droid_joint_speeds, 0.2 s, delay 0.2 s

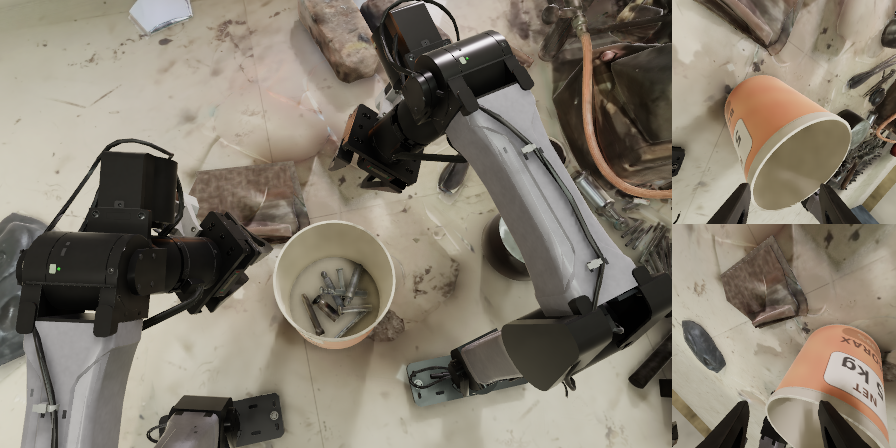R joints 14 93 101 -84 -25 45, 296 -63 255, 10 46 -88, -45 -77 -46, 51. L joints -14 68 80 -84 26 -48, 197 90 257, 15 -47 -87, 47 -74 49, 50. Camera 41 11 787, 33 -7 -94, -20 -98 0

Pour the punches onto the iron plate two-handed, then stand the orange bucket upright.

[0.40, 0.22, 0.01, -0.02, -0.25, 0.69, 0.46, -0.42, -0.13, -0.27, -0.02, 0.24, -0.77, 0.46]
